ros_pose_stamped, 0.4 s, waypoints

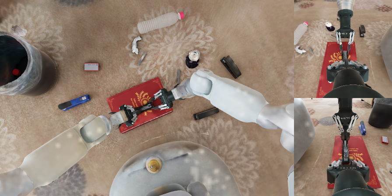R 365 -58 68, -6 71 -70, 100 8 0, 30. L 358 -9 105, 6 -59 -80, -100 -10 0, 9. Camera 333 -23 1120, 7 -3 -100, -31 -95 1
right_pose: {position: {x: 0.3646, y: -0.0577, z: 0.0678}, orientation: {x: -0.625, y: -0.678, z: -0.263, w: 0.284}}
right_gripper: {position: 0.0298}
left_pose: {position: {x: 0.3580, y: -0.0090, z: 0.1052}, orientation: {x: 0.704, y: -0.637, z: 0.232, w: 0.212}}
left_gripper: {position: 0.0089}

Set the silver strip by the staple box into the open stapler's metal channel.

right_pose: {position: {x: 0.3645, y: -0.0576, z: 0.0678}, orientation: {x: -0.628, y: -0.679, z: -0.260, w: 0.279}}
right_gripper: {position: 0.0000}
left_pose: {position: {x: 0.3610, y: -0.0107, z: 0.1011}, orientation: {x: 0.705, y: -0.636, z: 0.233, w: 0.210}}
left_gripper: {position: 0.0000}
